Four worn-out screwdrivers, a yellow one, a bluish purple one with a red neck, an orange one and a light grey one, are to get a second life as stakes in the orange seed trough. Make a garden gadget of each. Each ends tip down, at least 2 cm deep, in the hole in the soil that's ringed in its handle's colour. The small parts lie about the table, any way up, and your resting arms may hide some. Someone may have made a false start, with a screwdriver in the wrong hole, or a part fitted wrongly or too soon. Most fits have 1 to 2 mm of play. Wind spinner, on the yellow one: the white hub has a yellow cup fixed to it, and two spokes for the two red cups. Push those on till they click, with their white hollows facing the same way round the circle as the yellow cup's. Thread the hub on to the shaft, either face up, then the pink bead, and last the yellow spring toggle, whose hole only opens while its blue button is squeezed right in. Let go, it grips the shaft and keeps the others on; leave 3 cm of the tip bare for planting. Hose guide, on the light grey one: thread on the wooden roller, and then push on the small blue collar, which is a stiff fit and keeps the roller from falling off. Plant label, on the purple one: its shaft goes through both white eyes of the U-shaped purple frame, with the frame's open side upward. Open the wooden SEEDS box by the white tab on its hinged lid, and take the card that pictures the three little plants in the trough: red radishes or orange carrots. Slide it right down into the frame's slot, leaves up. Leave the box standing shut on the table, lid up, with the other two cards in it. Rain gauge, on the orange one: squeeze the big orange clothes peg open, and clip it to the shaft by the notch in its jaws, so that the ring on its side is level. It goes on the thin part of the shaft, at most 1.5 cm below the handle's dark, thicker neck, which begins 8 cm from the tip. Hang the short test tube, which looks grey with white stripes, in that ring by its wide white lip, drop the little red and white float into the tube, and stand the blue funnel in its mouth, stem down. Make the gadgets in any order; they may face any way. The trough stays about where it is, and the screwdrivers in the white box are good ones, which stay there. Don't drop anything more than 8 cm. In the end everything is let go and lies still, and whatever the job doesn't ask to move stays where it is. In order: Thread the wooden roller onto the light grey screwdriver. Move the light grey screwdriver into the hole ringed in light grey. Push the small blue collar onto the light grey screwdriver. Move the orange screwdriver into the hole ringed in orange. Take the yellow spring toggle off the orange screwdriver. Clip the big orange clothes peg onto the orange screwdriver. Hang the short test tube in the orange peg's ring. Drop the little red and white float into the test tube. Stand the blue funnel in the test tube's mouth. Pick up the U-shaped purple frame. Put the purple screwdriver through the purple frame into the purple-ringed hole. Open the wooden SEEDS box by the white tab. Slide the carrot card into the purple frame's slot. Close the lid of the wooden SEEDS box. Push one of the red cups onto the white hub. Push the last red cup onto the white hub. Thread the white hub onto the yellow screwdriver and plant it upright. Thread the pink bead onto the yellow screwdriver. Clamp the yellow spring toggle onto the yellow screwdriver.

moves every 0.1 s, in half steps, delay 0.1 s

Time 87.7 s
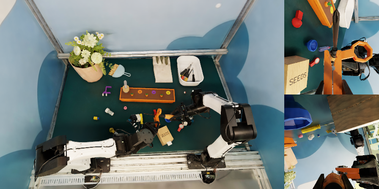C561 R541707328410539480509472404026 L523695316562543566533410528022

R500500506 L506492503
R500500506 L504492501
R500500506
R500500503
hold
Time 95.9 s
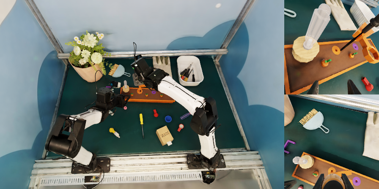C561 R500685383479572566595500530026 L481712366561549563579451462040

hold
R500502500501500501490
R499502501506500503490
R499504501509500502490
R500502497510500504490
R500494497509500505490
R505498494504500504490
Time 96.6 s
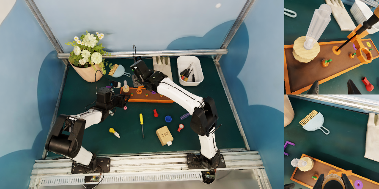C561 R499688384479570568595500530026 L481712366561549563579451462040

R505484494
R505476494
R505472494
R505472494
R505472494
R505472494
R505472494
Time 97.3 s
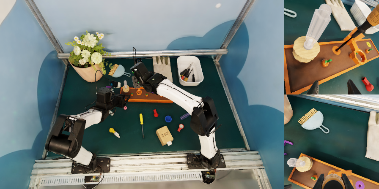C561 R499690384479570568595500530026 L481712366560549563579451462040

R504476496
R503486497
hold
R500510500
R500510500
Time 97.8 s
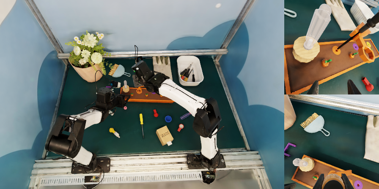C561 R499686383477568570595501530026 L481712366560549563579451462040

R500508500
R497508500
R497508500
R497508500
R500508500
R500508500
R500506500
R500508500
R500512500
R500516500
R499518501
R496518502
R497520500
R499524501
R499524501
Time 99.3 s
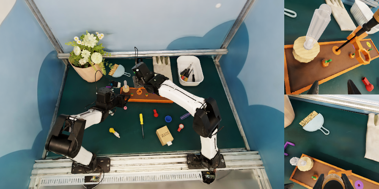C561 R500689383478568570595501530026 L481712366560549563579451462040

R497518500
R497512500
R497508500
R497508500
R497508500
R499508501
R499506501
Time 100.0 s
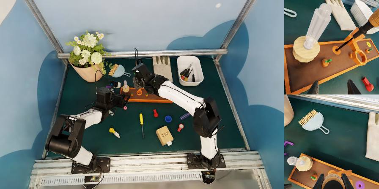C561 R500690383478568570595501530026 L481712366560549563579451462040

R497506500
R497506500
R499506501
R499504501
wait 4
R500508500
R500516500
R500520500
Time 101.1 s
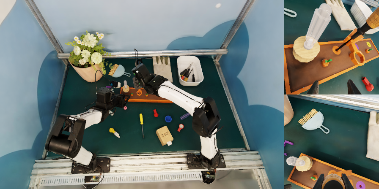C561 R499691383478568569595501530026 L481712366560549563579451462040

R500520500
R499512501
R499508501
R500506500
R500504500
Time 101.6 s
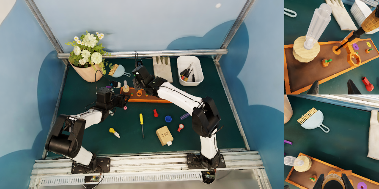C561 R499694383477568570595501530026 L481712366560549563579451462040

R500504500
R500506500
R500506500
R500504500
R500504500
R500504500
R500504500
R500504500
R500504500
R500504500500500500516 L487492499489490501500
R500504500500500500516 L475486501477476498500
R505494491500500500514 L460470496466466499500
R510480483499502499500 L455448497460458499500
R514458467 L443444486445448498506
R517436451 L429456474429440501506
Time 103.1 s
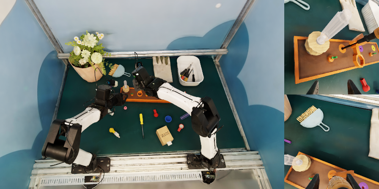C561 R499696383478569569595501530041 L477708366552559562583446483041

R523428448 L408490452404428502507
R527418452503502503500 L392516434384420506500
R527430470 L384556419373418509500
R527450482 L385594406366420511500
R525466487 L397614396374432510500
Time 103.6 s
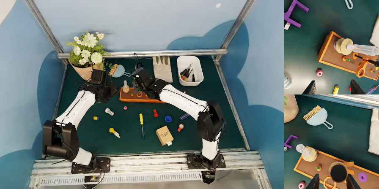C561 R499689376475568569595502532041 L460705365528590535574457552048

R524472489 L412606401390442511500
R522468490 L438570419420458508500
R518466492 L456542438442470507500
R513470495 L474514457465482506500
R506482500 L483500471479490505500
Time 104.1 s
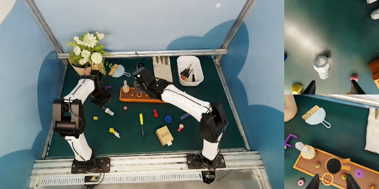C561 R502686375477569569595501531041 L448722355520598494557493582048

R501496501 L489494476486494504500
R499504504 L491494481489496503500
R497502503 L489494482489496503500
R496502504 L491494483492496503500
R496502504 L492496485492498503500
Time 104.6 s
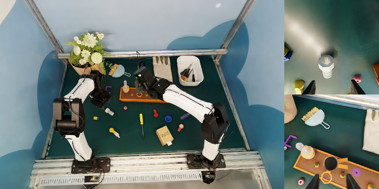C561 R502685374477569569595501530041 L448722354520598492556495583048

R496502504 L494498486493498502500
R496502504 L497498492
R496502502
R496500502
R494500503
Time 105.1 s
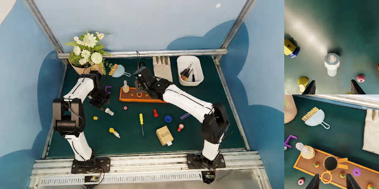C561 R502685374477569569595501530041 L447721352519598489555499584048

R497502503
R497502503
R499506501
R499506501
R497506500 L503518500
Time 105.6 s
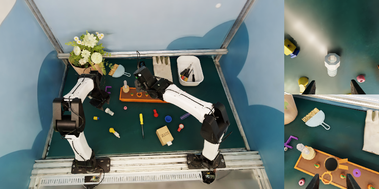C561 R502685374477568569595501530041 L447721352519598489555499584048

R497504500 L506536497
L507556495
L510568492
L511562497
L511552502
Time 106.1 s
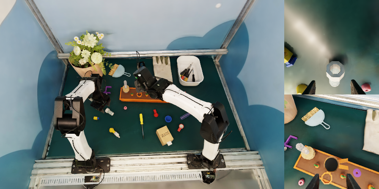C561 R502686375477568569595501530041 L447728351519597487554501584048

L510538507
L512532505
L511522502
L510516498
L510510495
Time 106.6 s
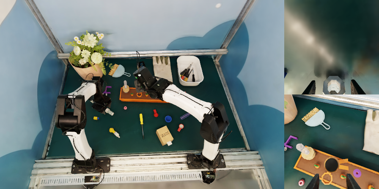C561 R502686375477568569595501530041 L447734352519598489554499584048

L510510495
L510510492
L510510492
L508508494
L506502497
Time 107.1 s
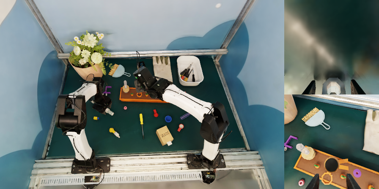C561 R502686375477568569595501530041 L448735351519598489554499584048

hold
hold
hold
hold
L500498500500500500460
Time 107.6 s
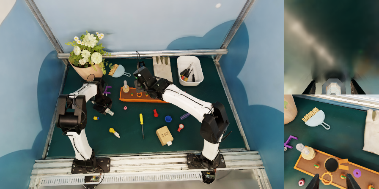C561 R502686375477568569595501530041 L448735351519598489554499584048

L500498500500500500460
L500498500500500500469
L500498500500500500473
L500498500500500500473
L500498500500500500473
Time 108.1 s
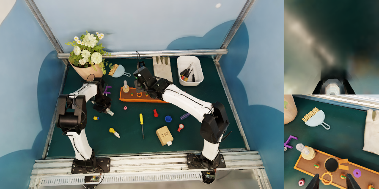C561 R502686375477568569595501530041 L448735351519598489554499584028

L500490500
L500482500
L500460500
L500438500
L502432504
L502432504
L500450500
L500468497
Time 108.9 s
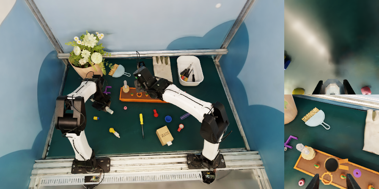C561 R502686375477568569595501530041 L448728351519598489555499584028

L500476497
L500478500
L500478503
L500478506
L500480506
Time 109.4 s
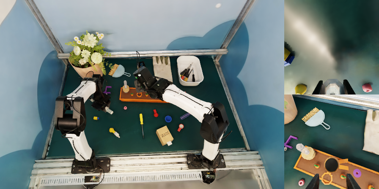C561 R502686375477568569595501530041 L448727350518597487554501584028

L500486506
L500492503
hold
hold
hold
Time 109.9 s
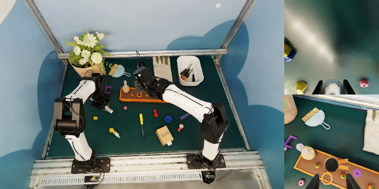C561 R502686375477568569595501530041 L448725351519598489554499584028

hold
R520484502500504500500 L503484508515512511490
R538468505500508500500 L509466517528524523490
R575440503500516500500 L540432533557548533490
R611408503500522500500 L565410548580564537490
R642394502503528503500 L588406558594578539490
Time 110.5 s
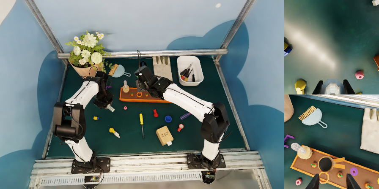C561 R506685376481570569596500527041 L454717353510599503567491574028

R656390498504530504500 L598406573604582540490
R645426492503528503500 L607416581607582537490
R630466488499526499500 L616418586612582534490
R598504484494520495500 L615420588609574529490
R574520484493514493500 L612414585607566522490
